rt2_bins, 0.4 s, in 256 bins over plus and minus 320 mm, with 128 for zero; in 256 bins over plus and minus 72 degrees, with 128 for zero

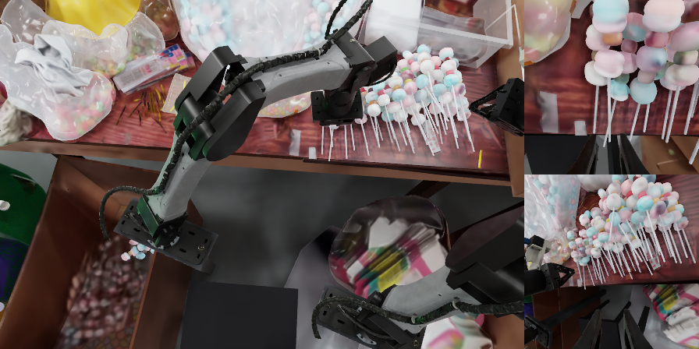R 391 -244 241, 34 46 -82, 16 -89 -43, 22. L 361 -11 72, 9 -4 -99, 42 -90 7, 22. Camera -65 -25 814, 32 14 -94, 40 -92 0

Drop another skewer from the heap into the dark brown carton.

0 128 128 128 128 128 128 195 129 127 121 128 128 128 196
